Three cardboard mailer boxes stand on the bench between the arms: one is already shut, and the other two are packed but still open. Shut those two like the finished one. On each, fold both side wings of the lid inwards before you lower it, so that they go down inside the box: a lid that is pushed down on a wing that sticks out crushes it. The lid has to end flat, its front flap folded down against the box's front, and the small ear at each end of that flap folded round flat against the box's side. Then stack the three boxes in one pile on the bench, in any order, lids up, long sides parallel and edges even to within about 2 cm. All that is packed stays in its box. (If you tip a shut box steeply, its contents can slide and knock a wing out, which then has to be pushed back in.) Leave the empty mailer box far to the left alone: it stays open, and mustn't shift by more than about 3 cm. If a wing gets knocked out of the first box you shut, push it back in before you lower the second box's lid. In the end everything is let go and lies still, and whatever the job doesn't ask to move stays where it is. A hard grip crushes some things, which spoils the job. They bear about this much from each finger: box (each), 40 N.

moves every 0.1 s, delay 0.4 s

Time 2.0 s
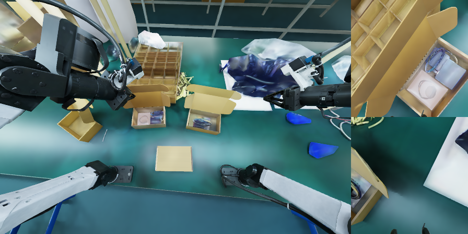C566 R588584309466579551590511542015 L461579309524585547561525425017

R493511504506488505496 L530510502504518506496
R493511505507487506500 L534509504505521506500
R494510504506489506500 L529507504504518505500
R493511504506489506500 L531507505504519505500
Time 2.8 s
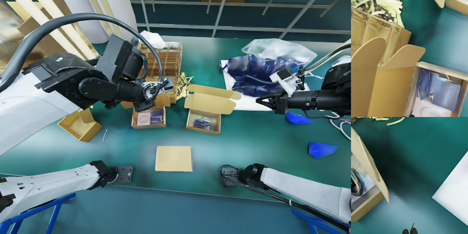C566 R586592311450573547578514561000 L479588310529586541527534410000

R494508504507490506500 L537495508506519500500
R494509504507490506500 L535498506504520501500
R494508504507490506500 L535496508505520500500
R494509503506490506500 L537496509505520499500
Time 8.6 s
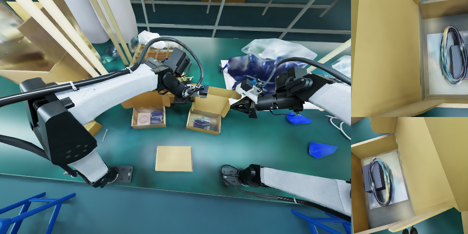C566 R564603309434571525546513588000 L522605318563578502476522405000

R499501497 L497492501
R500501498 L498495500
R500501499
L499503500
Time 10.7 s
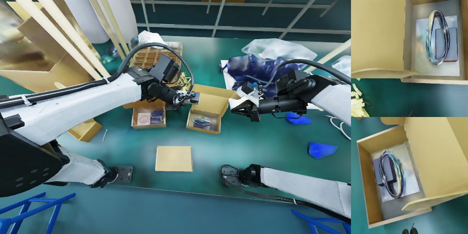C566 R566604303434572519548521585000 L511605311561579509480526405000

R523508524498498506500 L498501491502502499500
R514507529498499506500 L499500492501503499500
R506506536496499507500 L498501491500503498500
R505510544494500509500 L496502488499503497500
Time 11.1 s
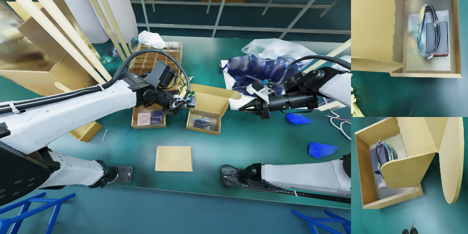C566 R575605307430570514545529584000 L508607308561579509480526405000

R501510534494501508500 L498500491500503497500
R487503529495501507500 L499499491499503497500
R475496527494502506500 L498500492499503496500
R466493530493502507500 L496502491498503496500
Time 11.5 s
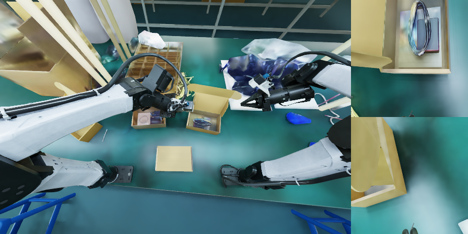C566 R581608317426567510543535583000 L506608304561579508480525405000

R475497522493503506500 L498501494499503497500
R474497512494504505500 L499500494499503496500
R470494506496504504500 L498500493499503496500
R460490501497503504500 L496502492498503496500
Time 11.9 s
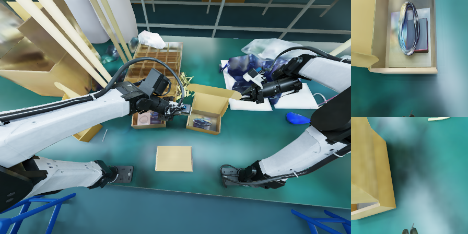C566 R574608327423564505540541582000 L504609301563578504479522405000

R467486497497502503500 L499500494499503497500
R479480484499503502500 L499501494499503497500
R488481473501503501500 L498501493500503497500
R489481466502502500500 L497502493500502497500
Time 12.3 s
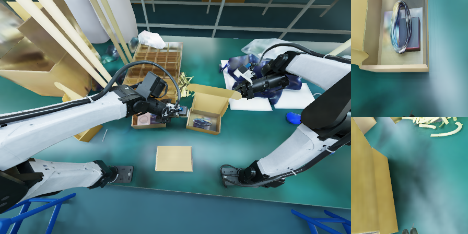C566 R566609330422563504540545580000 L502610299564576502479520404000

R490484464506501499500 L498502493501502498500
R493489462507500497500 L498502494501502498500
R496494461507500496500 L498503494
R495502462508500494500 L498503494
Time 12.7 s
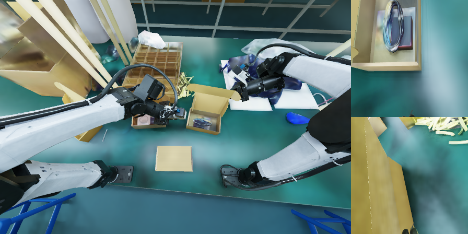C566 R558604322423563505541544580000 L501612296566575499479517404000

R494510462509500493500 L498503495
R493514464508500493500 L498503496
R494521467507501492500 L498503496
R495528471507501492500 L499504496
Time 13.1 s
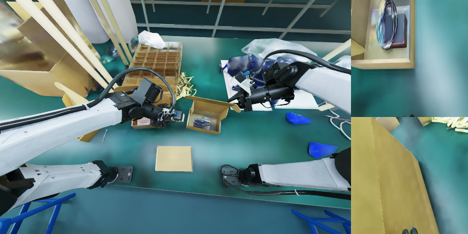C566 R556601310425565511542535583000 L499613294566575499479517404000

R497527475504502493500 L500503497
R499532480502502495500 L503503490
R499536484502502496500 L507503484
R499531487500502497500 L507502485
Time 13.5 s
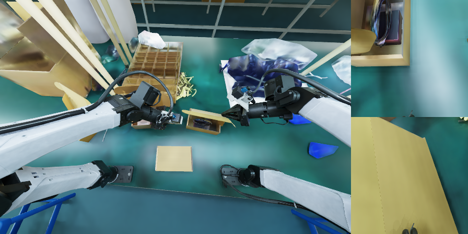C566 R553607298431569521544517588000 L497615292566575499479517404000

R500525490498502498500 L519502486
R501520496 L529502489
R501514497 L537508492
R501509497497500499500 L541515497500498503500
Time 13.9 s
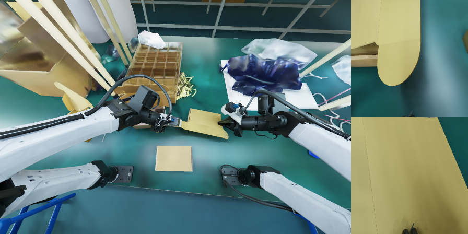C566 R552617292434571525545511589000 L498616289567574499478519404000

R500505499497500500500 L532514503500497503500
R500504500 L522518508501497502500
R500504499 L516524511501497501500
R505494491 L512532510501497502500
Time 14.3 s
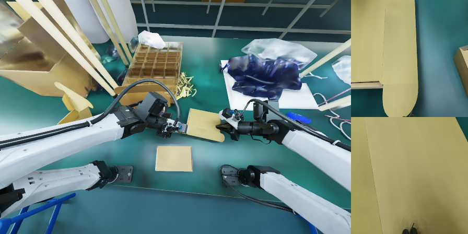C566 R552622290435571527546509588000 L506616284569573498476520405000

R510484483 L507537507501497504500
R514482475 L503534506500497505500
R517482476508499500500 L502531506500497506500
R517487471508497500500 L502527508500497506500
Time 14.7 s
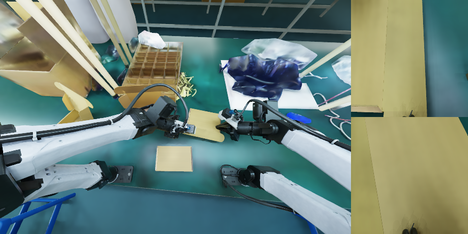C566 R552623290435572525546511588000 L513621286569572499478521405000

R510493479507496500500 L502521507501498505500
R508507488507495500500 L503516508501498504500
R508516493506496501500 L505511509502497503500
R508521492503497501500 L505510510502497503500
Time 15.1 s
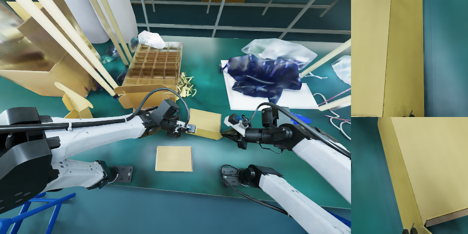C566 R557619278436574523550516585000 L514629288567574502480520404000

R506516495504497501500 L506508510502497502500
R504513500504497501500 L506506510502498502500
R502511504504498501500 L507505509
R501509505502499502500 L507504509
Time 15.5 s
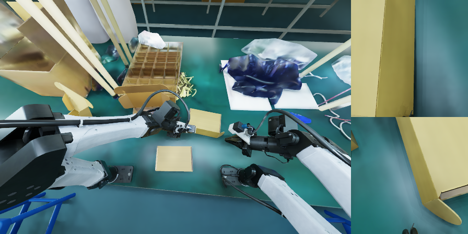C566 R560622274436573524548514586000 L513632289566576502480520404000

R500507503 L507504509
R500506503 L507503509
R500506503 L507503509
R500506504 L505503507
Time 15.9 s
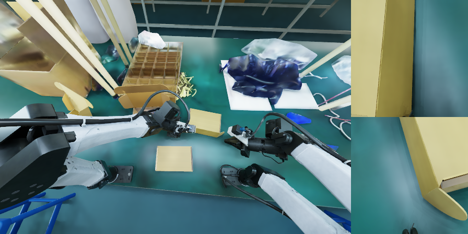C566 R561627274437573524546511588000 L513633289565576503481520404000

R499506503 L503501504
R499503501 L502500502
L502500501
hold
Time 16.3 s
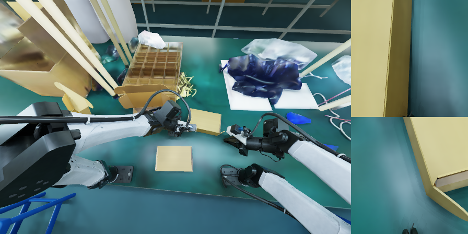C566 R562630275436573524546511588000 L514633291564577504482520404000

R498499500
R498499500
hold
hold
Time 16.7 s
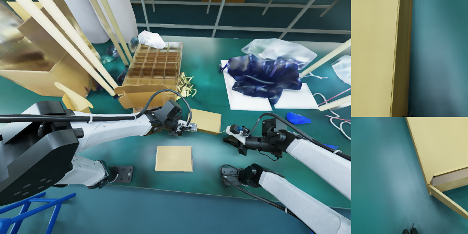C566 R562631276436573524546511588000 L514634292564577505482521404000

hold
hold
hold
hold
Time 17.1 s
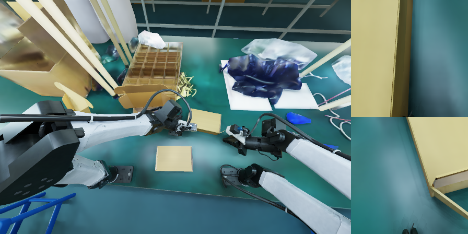C566 R561631276435572524546512588000 L515634292564577505482521404000

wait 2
R504500506 L489497498503497503500
R508500512500499500500 L478495497505494505500
R510498518 L471494504505495505500
R512495525503499498500 L467494512503496504500
R508494529504499498500 L479498518501498503500
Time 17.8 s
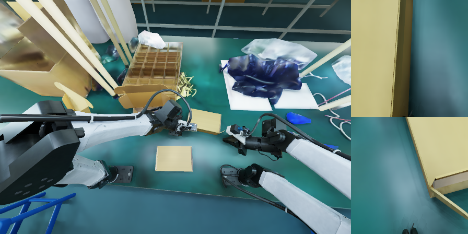C566 R561631276435572524546512588000 L515634292563577505482521404000

R504495531503499499500 L490501521
R495495529 L507499516
R486495526 L514501512
R482494519 L513503504
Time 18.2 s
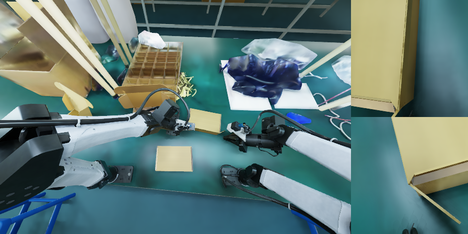C566 R564632280434572523546514588000 L510632294561579511486524404000

R481494515497503501500 L513503500
R488494510497504500500 L507502496
R495494507497504500500 L501502496
R509493504 L488501499
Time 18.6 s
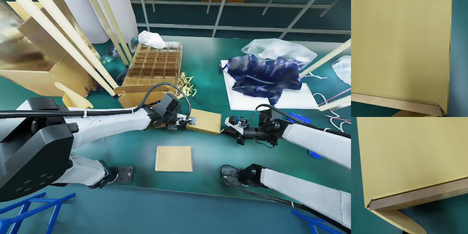C566 R562632288434572524543509590000 L513631301561578513486526404000

R521493503 L476501503
R515492512 L485504506
R502492522505497499500 L496508507
R488492520504497499500 L511507498497502500500
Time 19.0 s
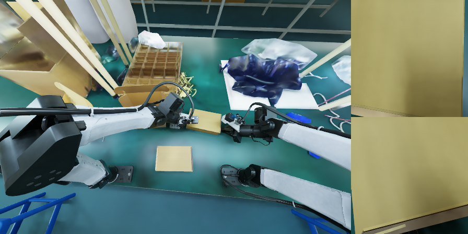C566 R560633289435572524546512588000 L515632302560579514486527405000

R480493516503498500500 L520506494497502500500
R482493510 L517502491497502500500
R487493506 L511499493
R488492504 L510498492498502499500
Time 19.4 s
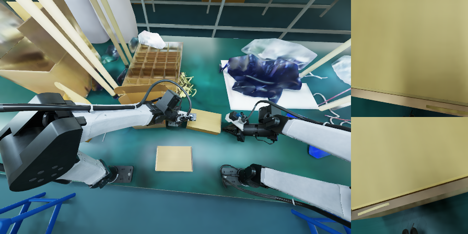C566 R563632291435572524546513588000 L513632305559579515488527404000

R488491503 L510497491498502498500
R487490501501498506500 L510494488496505495500
R486490499501496508500 L510491484495508493500
R483483499503495512500 L518479481495511488500
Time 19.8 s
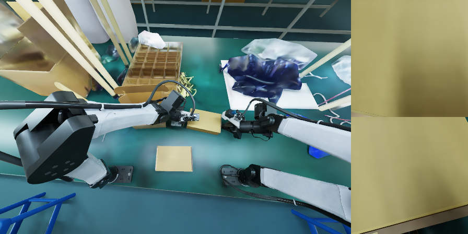C566 R561632294438574524547511587000 L516634306557581515488526404000

R479476500505494517500 L526466478496515484500
R479468501505494517500 L526458478496514484500
R478462502506494515500 L526450478497514484500
R476452502507494513500 L521439474498512484500
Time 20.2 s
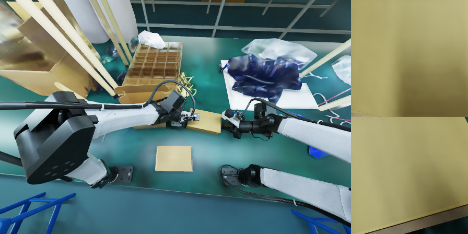C566 R561632294438574524548511587000 L516634306557581515488526404000

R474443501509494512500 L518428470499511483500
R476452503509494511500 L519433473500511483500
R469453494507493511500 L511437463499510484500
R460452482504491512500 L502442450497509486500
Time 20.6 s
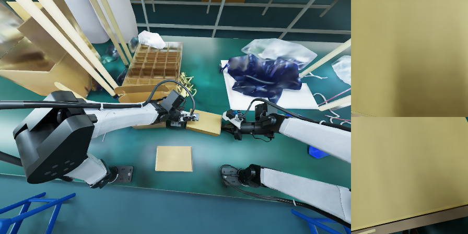C566 R560630292434572522546516587000 L516633305557581512487524404000

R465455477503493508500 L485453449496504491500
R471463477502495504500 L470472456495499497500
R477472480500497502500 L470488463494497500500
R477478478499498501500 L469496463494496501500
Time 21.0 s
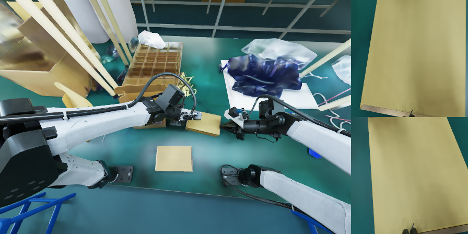C566 R554618289428566522540514591000 L518617299566574511484528405000

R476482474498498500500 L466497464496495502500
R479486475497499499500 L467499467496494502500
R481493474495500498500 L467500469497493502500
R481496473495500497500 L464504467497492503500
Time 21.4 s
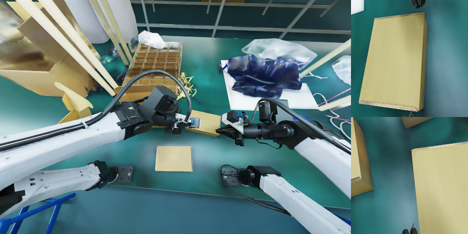C566 R544608281424562518531512594000 L513604287571570510485528405000

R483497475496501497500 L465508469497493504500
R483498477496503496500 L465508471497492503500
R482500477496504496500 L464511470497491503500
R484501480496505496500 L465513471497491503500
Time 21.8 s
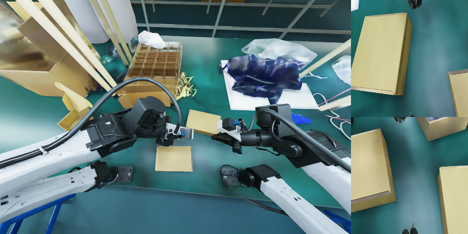C566 R536603272422561513524511597000 L505601276571569511488527404000

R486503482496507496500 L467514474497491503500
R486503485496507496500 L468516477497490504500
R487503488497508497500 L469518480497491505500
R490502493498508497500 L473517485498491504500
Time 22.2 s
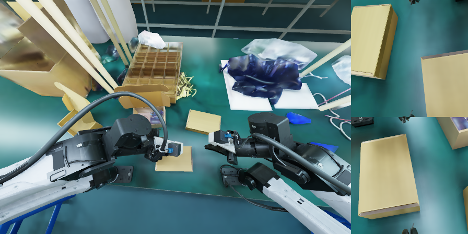C566 R528601262422562507517510598000 L496600265571570513492526404000

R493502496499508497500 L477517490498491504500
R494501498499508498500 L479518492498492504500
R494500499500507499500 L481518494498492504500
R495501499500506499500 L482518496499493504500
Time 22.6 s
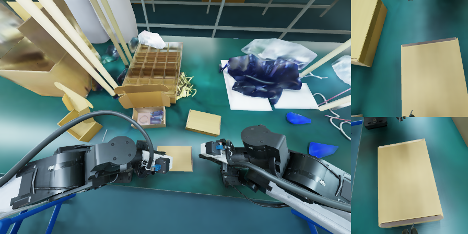C566 R522601255422563505515511598000 L489600256570570515496525403000

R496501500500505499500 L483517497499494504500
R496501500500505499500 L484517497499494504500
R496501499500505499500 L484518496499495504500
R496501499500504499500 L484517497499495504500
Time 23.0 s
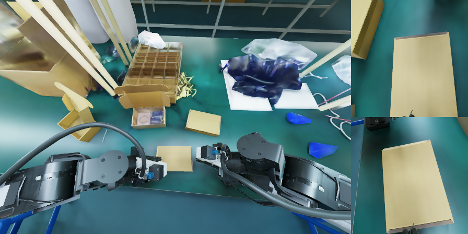C566 R519601252423563506517512598000 L486601252570570517500524403000

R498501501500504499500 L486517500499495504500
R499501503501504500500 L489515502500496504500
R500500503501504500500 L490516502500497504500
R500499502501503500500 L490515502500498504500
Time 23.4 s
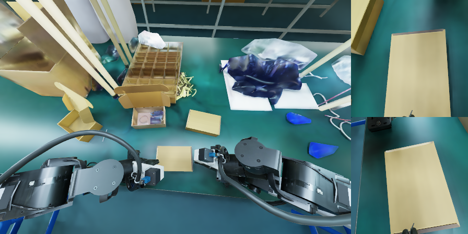C566 R518601250423564506518512598000 L483601250569570519502524403000

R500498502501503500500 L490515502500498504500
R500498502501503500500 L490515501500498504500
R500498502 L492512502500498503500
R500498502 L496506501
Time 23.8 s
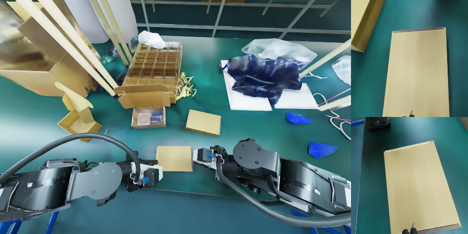C566 R517602251423564507519512597000 L483601250569570520504523403000

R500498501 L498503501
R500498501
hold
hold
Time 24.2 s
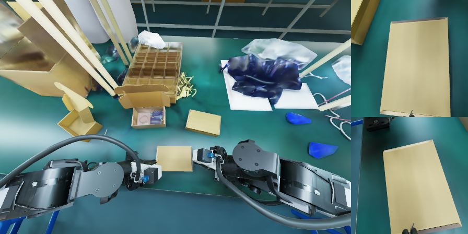C566 R517602251424564508520512597000 L481605250567572521505524403000

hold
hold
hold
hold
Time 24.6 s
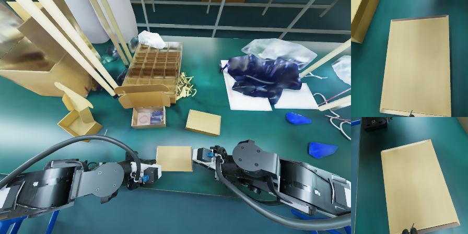C566 R517602251424565509521512597000 L480605250566572521505524403000

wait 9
R511504508500502500500 L506505511500502501500
R522509517500503499500 L513511522501504501500
R527512518500503499500 L517514524501507502500
R529517514499499498500 L518518520501511504500
R531521511498498498500 L521517520501513502500
R528521508498496499500 L520516519501513501500
R527518506499494500500 L519516519500513502500
R528517507499494501500 L521516521501513501500
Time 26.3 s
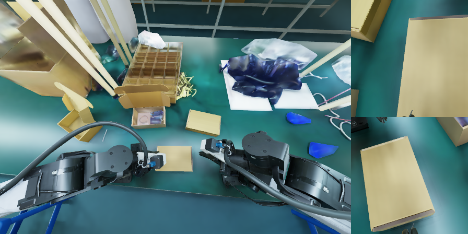C566 R525602259426565517531511595000 L483608259565572524508525404000

R525516507500494501500 L522511521501512500500
R523513509502493502500 L524506524502512498500
R524512511503494503500 L528501528503511497500
R523509513504494503500 L530498529504511496500
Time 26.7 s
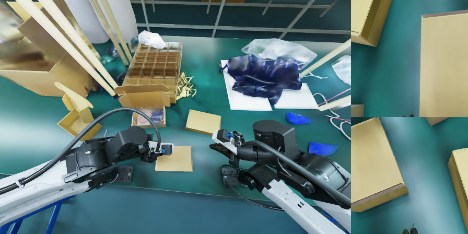C566 R537607266430569521539511591000 L488616268563575520501525403000

R523507516506494503500 L529500529503511496500
R524507520507495502500 L529501532503511496500
R523508519506497502500 L528501531503510496500
R521512520505498501500 L529501531504510496500
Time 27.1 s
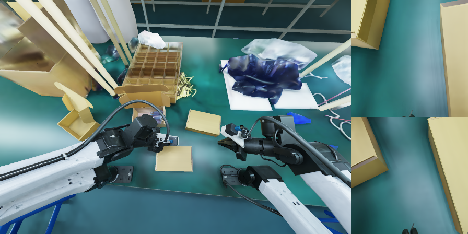C566 R548614270433572520543515589000 L493623277561578516494524403000

R518515522505499501500 L529501531504510496500
R516516523504500501500 L528502531504509497500
R510511514 L522499523503508496500
R504510511501501502500 L520497520503507496500
